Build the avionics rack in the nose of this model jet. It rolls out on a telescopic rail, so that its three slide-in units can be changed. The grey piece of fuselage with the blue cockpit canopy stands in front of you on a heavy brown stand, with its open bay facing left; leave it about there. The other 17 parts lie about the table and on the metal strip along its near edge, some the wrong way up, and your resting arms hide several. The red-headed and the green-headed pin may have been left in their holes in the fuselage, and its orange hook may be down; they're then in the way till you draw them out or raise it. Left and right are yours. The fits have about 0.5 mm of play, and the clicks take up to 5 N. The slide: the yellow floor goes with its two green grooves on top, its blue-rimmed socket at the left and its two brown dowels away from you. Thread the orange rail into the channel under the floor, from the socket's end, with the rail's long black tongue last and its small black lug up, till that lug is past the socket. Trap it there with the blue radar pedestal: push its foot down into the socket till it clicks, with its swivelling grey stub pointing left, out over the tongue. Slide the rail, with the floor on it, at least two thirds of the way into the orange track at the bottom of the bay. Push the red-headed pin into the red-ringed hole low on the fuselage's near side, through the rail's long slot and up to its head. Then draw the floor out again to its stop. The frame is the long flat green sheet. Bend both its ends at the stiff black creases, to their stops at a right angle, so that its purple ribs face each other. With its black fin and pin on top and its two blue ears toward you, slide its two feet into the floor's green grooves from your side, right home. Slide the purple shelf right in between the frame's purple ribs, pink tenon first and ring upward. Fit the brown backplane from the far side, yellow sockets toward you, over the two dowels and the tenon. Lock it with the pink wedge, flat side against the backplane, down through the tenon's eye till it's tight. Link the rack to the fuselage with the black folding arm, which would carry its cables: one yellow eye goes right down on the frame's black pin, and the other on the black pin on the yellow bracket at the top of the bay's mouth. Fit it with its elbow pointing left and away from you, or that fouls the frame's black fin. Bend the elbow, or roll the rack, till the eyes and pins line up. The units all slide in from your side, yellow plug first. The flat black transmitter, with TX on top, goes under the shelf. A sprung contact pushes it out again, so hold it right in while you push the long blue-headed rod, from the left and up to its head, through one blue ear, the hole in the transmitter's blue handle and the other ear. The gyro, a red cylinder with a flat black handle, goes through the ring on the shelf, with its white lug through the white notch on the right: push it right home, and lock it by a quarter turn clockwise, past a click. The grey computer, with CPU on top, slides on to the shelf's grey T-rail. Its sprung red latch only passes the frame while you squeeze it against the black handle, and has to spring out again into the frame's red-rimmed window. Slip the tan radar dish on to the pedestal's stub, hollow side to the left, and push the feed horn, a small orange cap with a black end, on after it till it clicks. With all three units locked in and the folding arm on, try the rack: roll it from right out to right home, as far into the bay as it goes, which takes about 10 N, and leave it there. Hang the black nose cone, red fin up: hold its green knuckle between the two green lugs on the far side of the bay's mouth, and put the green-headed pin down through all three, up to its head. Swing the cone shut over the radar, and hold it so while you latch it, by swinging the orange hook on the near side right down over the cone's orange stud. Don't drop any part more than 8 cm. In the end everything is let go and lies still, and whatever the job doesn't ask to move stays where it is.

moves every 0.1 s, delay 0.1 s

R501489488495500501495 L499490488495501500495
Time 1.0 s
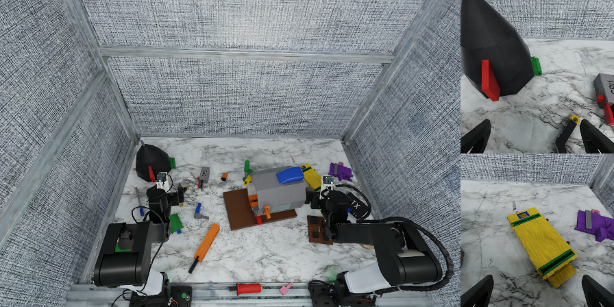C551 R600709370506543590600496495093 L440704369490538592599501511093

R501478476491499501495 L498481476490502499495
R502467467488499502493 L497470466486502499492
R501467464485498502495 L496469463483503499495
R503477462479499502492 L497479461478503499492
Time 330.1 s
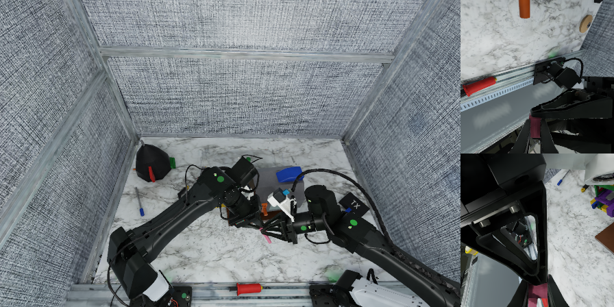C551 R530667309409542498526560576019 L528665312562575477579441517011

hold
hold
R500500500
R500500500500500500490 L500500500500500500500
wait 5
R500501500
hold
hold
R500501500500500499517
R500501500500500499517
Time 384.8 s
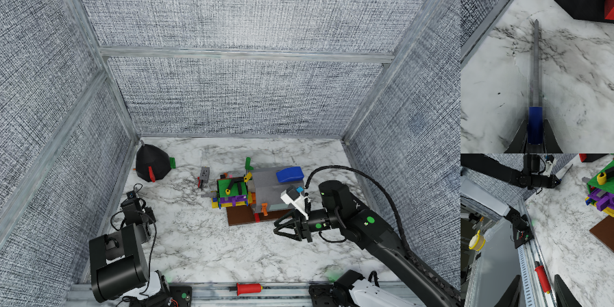C551 R538663309410543497526560576035 L414723346470573562590500544013

L499499503499500500488
L500499502499500500488
L500499501500500500488
hold
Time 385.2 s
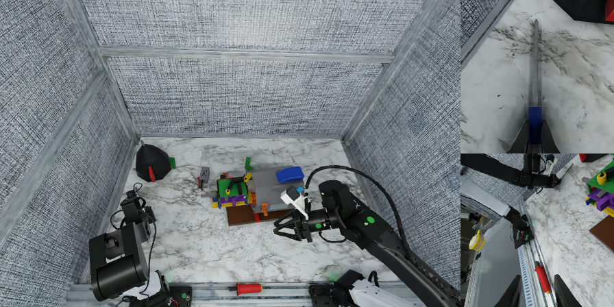C551 R538663309410543497526560576035 L414723347471573561590500544013

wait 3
L500495501
L500491501
L500487500
L500484499
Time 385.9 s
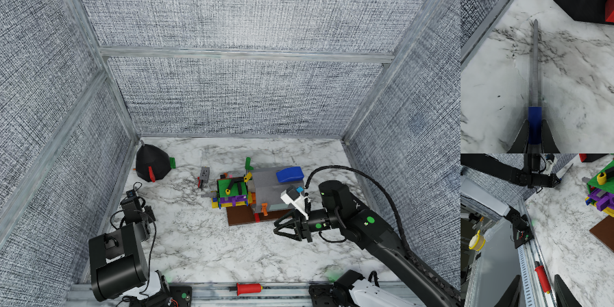C551 R538663309410543497526560576035 L414722347471574561590500544013

L500482501
L499481502
L499478502
L499475501
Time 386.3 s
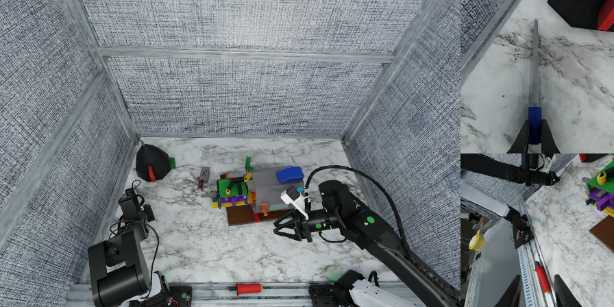C551 R538663309410543497526560576035 L414719347471574560590500544013

L500465501
L500457500
L501467499
L501482497
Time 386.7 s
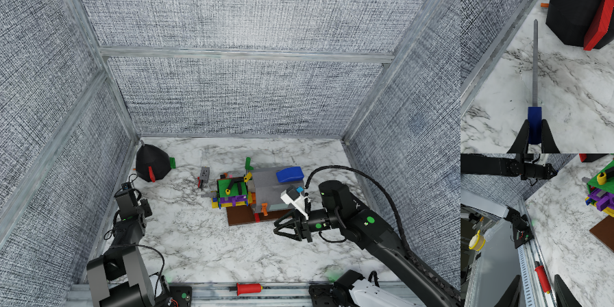C551 R538663309410543497526560576035 L413708348470572562590500544013

L502499494497500498490
L502503495
hold
L500496502
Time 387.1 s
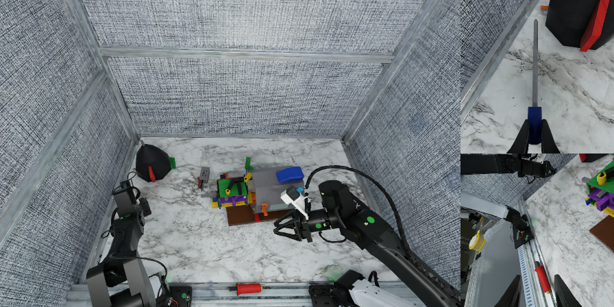C551 R538663309410543497526560576035 L414707347471575560590500544013

L499495503
L499495503
L499496502
L499497501
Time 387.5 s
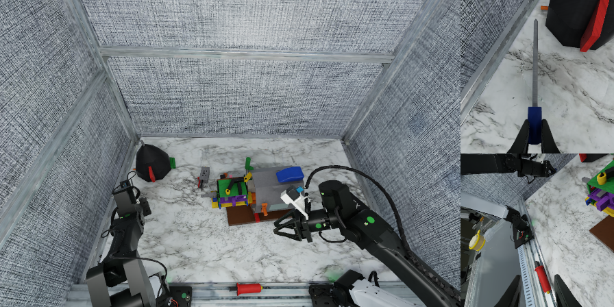C551 R538663309410543497526560576035 L414706347471575560590500544013

L499497501
L500497501
L500498501
L500498501
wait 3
R519486505502514496500
R539473509503528492500
R556459512505539489500
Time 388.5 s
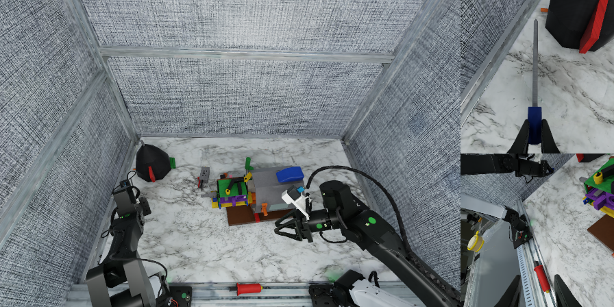C551 R542661310411545506534558574035 L414706347471574561590500544013

R563455513505544487500
R565465514500547485500
R567474516497549484500
R570479517496551483500
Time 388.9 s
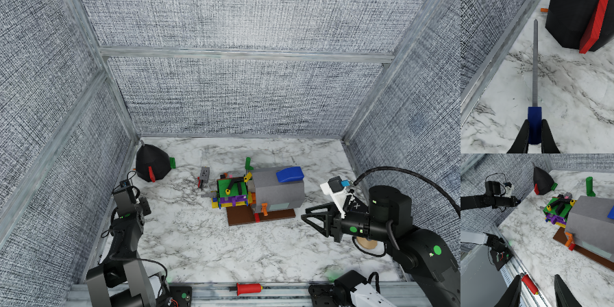C551 R559641313426548547567545559035 L413705347471574561590500544013

R573475517497552484500
R571480526498553484500
R568487535499553484500
R552512553498548485500
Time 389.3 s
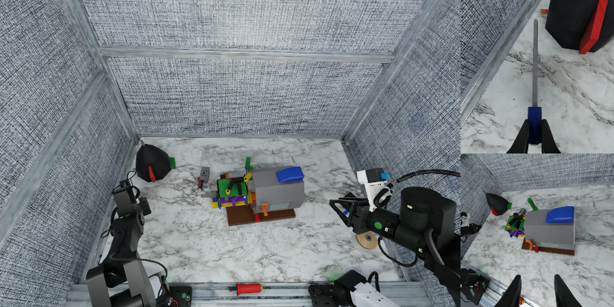C551 R575632318456554572589536527035 L413705347471574561590500544013

R537527566499543487500
R525541571500536490500
R518543573504531493500
R520543569508528495500
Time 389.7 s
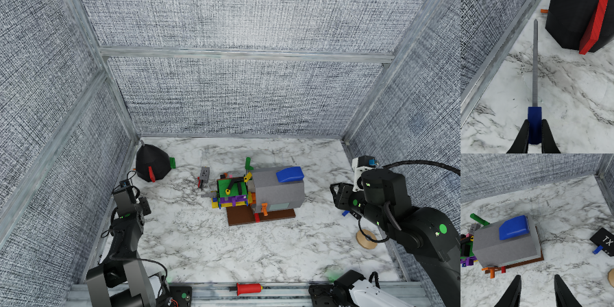C551 R583645335494565576597521490035 L413705347471574561590500544013

R522541564511527496500
R527544556512526495500
R531545550513526495500
R537550540512526494500
